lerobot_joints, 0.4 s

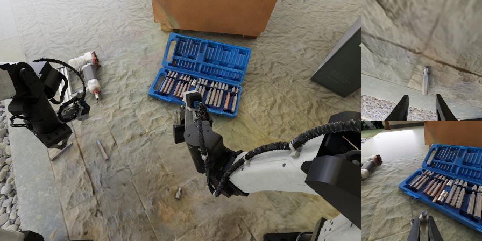R joints 51 109 37 55 35 14, 351 -23 96, 94 25 -23, 24 -97 -7, 10. L joints 1 102 67 -61 -12 40, 283 348 49, -11 20 -97, -64 -76 -9, 35. Camera 54 -5 549, 50 -2 -87, -3 -100 0
{"right_j1.pos": 51.4, "right_j2.pos": 108.8, "right_j3.pos": 37.3, "right_j4.pos": 54.8, "right_j5.pos": 35.5, "right_j6.pos": 14.1, "right_grip.pos": 11, "left_j1.pos": 0.7, "left_j2.pos": 102.1, "left_j3.pos": 67.0, "left_j4.pos": -61.1, "left_j5.pos": -11.6, "left_j6.pos": 40.0, "left_grip.pos": 37}

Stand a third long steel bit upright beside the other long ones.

{"right_j1.pos": 51.4, "right_j2.pos": 114.4, "right_j3.pos": 37.4, "right_j4.pos": 54.8, "right_j5.pos": 35.1, "right_j6.pos": 13.9, "right_grip.pos": 0, "left_j1.pos": 0.6, "left_j2.pos": 110.7, "left_j3.pos": 67.4, "left_j4.pos": -61.2, "left_j5.pos": -11.7, "left_j6.pos": 40.0, "left_grip.pos": 38}
